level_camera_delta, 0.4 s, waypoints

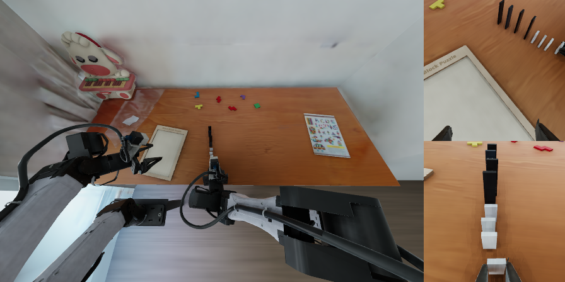R 4 540 134, -7 39 92, 100 -2 8, 14. L -235 450 158, 63 61 48, 64 -6 -77, 70. Camera 564, -1 91 42, 100 1 0

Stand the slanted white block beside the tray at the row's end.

R492488502502501502486 L500482507508500501500
